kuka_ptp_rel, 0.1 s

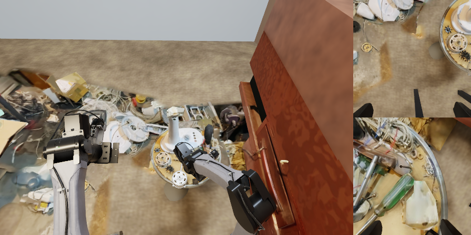R joints 34 100 66 -47 33 90, 327 -119 78, 39 -38 -84, -83 -54 -15, 67. L joints 13 76 98 -85 7 11, 272 273 311, 46 -2 -89, 0 -100 2, 92. Camera -62 26 893, 66 -3 -75, -2 -100 2

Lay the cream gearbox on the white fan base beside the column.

R: PTP_REL {A1 -0.01, A2 0.34, A3 -0.21, A4 0.75, A5 0.05, A6 -0.35}
R: GRIP(66.1)
